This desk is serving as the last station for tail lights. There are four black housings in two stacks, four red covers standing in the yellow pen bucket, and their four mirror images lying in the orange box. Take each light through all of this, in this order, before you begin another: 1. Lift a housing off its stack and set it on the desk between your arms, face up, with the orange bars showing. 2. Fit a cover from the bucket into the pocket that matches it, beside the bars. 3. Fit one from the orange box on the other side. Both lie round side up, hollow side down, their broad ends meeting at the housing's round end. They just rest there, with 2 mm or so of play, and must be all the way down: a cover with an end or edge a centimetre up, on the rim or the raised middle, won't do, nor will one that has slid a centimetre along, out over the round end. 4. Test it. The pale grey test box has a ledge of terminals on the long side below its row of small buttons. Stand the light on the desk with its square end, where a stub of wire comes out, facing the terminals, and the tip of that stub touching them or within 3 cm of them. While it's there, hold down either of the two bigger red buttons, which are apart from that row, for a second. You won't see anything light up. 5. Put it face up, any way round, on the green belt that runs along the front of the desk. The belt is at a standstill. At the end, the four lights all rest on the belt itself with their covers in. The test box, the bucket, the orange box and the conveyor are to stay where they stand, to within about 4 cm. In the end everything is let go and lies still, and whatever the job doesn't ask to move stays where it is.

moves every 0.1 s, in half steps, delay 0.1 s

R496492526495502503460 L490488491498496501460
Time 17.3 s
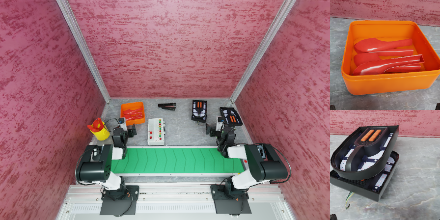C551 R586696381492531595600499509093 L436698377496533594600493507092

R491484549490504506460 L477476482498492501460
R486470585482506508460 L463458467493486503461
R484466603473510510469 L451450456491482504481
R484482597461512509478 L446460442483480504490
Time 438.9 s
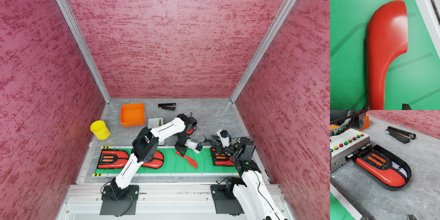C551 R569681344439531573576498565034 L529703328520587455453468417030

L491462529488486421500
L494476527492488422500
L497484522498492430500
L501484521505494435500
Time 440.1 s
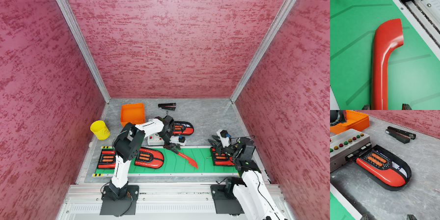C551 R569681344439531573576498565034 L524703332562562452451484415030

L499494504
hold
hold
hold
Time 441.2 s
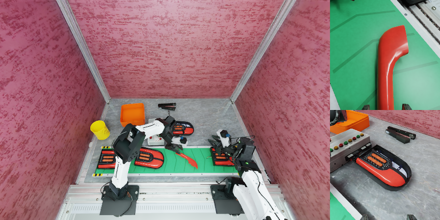C551 R569681344439531573576498565034 L528704331564561454449489414030

L521544489495496505500
L512536494497496505500
L505532497495496505500
L503530495495498505500
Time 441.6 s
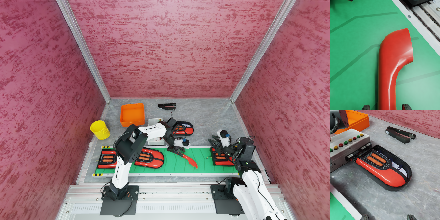C551 R569681344439531573576498565034 L531707329565561455450490414030

L502530492494498507500
L500528492494498507500
L500526490494500507500
L500518492497500505478
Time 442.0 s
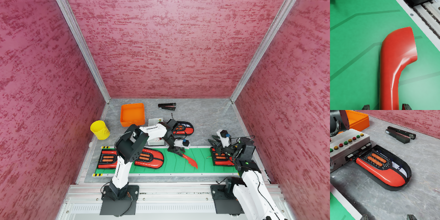C551 R569681344439531573576498565034 L531709329565561454451488414030

L500508498500500502478
L500502502502500500489
L498502501502500500491
L498502501502500500491
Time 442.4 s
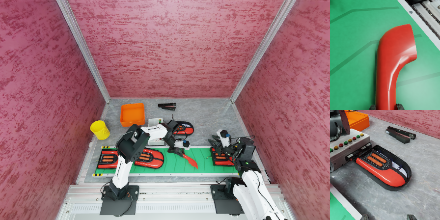C551 R569681344439531573576498565034 L532710328564561453451486414018

L498502501502500500491
L498486501
L498470501
L498450501
L498430501
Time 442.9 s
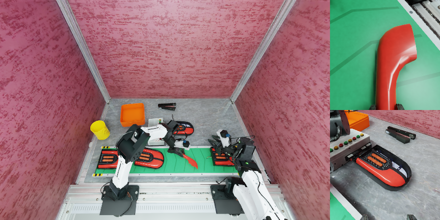C551 R569681344439531573576498565034 L531710328564561453451485414018

L499414504
L503404507505500497490
L503422505505500495490
L500444502
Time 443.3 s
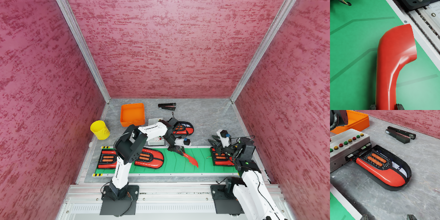C551 R569681344439531573576498565034 L532702329563561453451485414018

L498462500
L500466502
L501466504
L503466505505500495490
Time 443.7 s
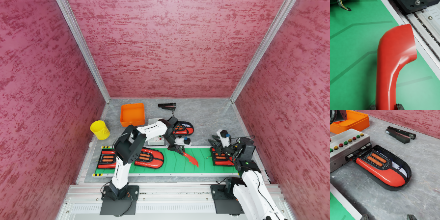C551 R569681344439531573576498565034 L531701328563561452451483414018

L503468505505500495490
L503474505505500495490
L501488504
hold
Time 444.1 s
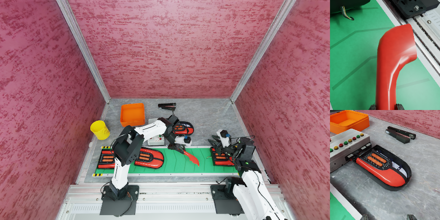C551 R569681344439531573576498565034 L531697328564561454451486414018

hold
L500504500
hold
L500504500
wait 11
L498504524501494502490
L494506550505488505490
L490508588510478509490
L483512617512470511490
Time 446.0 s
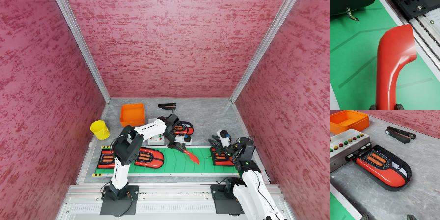C551 R569681344439531573576498565034 L531697332565562456453488413018

L479514633513466515490
L480514639512464517490
L482514640512464517490
L480514637510462517490
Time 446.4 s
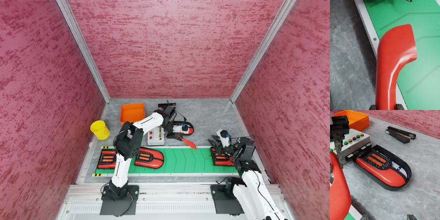C551 R569681344439531573576498565034 L529697355568568475469496405018

L477516634509462516490
L475518634507460516490
L475518632505460515490
L474518628505460515490
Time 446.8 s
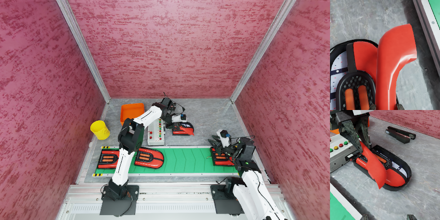C551 R569681344439531573576498565034 L527698374568573490484500401018

L483528599501468513490
L492540570500474510490
L502548535496482509490
L510548519497488505490
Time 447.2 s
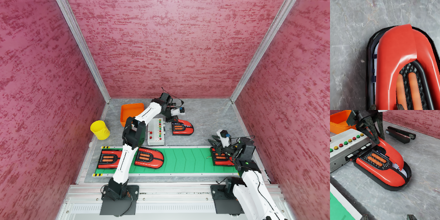C551 R569681344439531573576498565034 L525702389565576501499502400018

L509530514499492504490
L507514514502494500490
L506508510
L506508508
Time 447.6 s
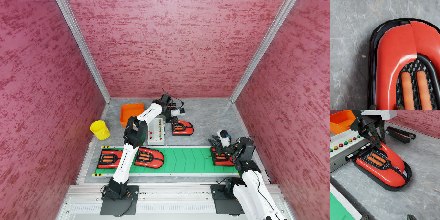C551 R569681344439531573576498565034 L525704390564577502500502400018

L504510507
L505510505
L505510505
L503510503
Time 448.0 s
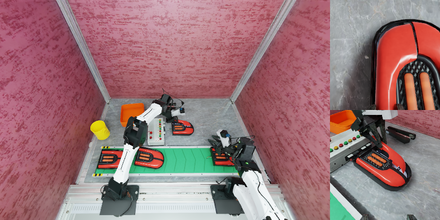C551 R569681344439531573576498565034 L526704391564577503502503400018

L502508500
hold
hold
hold
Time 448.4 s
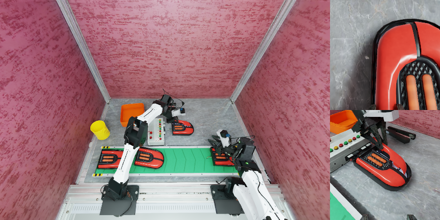C551 R569681344439531573576498565034 L526706391564577503502502400018

hold
L504502499
L510504500
L512506501
L514506501500502502490
L514504501
L512498501
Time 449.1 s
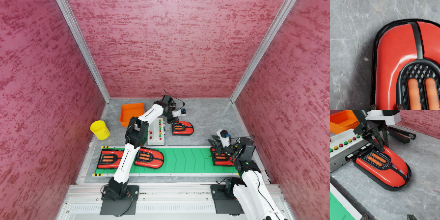C551 R569681344439531573576498565034 L528708392563577503502502400018

L506494499
L502492499
L500492500
L500492498
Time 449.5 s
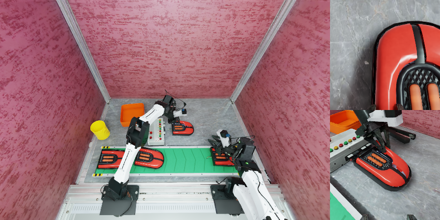C551 R569681344439531573576498565034 L529708392563577503502503400018

L500492498
L500494498
L500494500
L500494500
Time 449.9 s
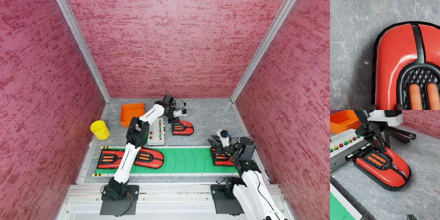C551 R569681344439531573576498565034 L529707392563578503502502400018

hold
hold
hold
hold
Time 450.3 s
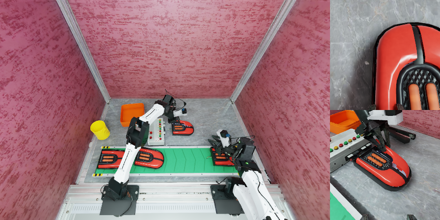C551 R569681344439531573576498565034 L529707392563578503502502400018

hold
L502504500
L504508501
L504512501
L506512499502498500490
L506508501
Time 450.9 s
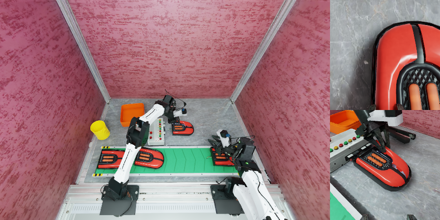C551 R569681344439531573576498565034 L529708392563578503502502400018

L504508499
L500506500500500500514
L498508500500498500509
L496506499500498500506
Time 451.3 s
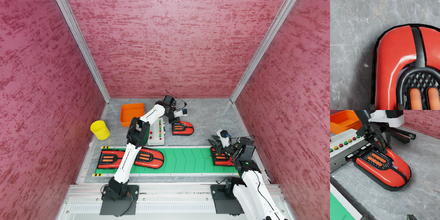C551 R569681344439531573576498565034 L530708392563577503502502400028

L496506499
L496504499
L498496501
L499494504
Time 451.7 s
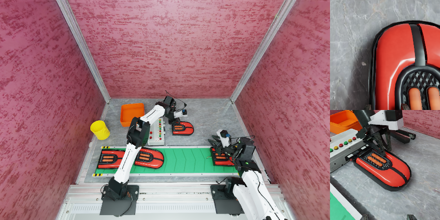C551 R569681344439531573576498565034 L530710391563578503502501400027

L501474502
L505456503
L508440502
L512428503
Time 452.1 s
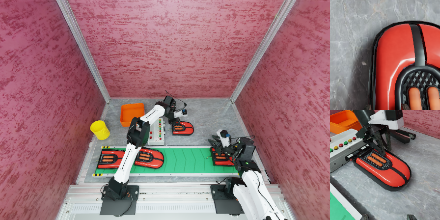C551 R569681344439531573576498565034 L530706392563577504503502400027

L481450492495492511473
L449474482489484522473
L405490468483474537490
L374480458481466545500
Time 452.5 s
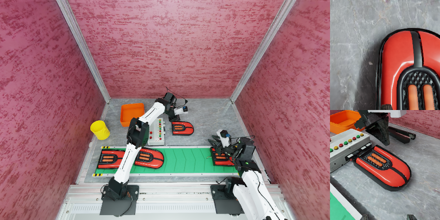C551 R569681344439531573576498565034 L528703391559581504507500400000

L355464452484462550500
L345458451486460550500
L343464441486462552500
L345472433485464554500
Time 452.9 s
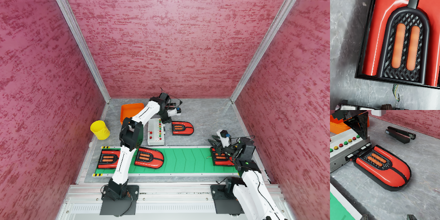C551 R569681344439531573576498565034 L509700384538592505524495403000

L353474427486466552500
L356472423486468552500
L376472432488474544500
L395472441491478539500
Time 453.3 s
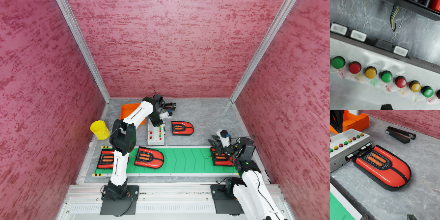C551 R569681344439531573576498565034 L489698374514599503540497409000

L430478459494486527500
L455484471494492517500
L473486483496496509500
L480486487497496505500
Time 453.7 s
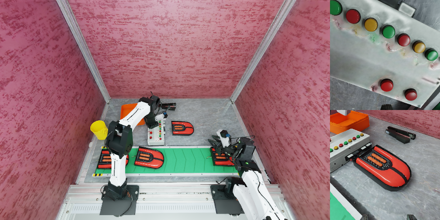C551 R569681344439531573576498565034 L480696370503600501546500411000

L482486488499496506500
L484486488
L486488491
L490490491
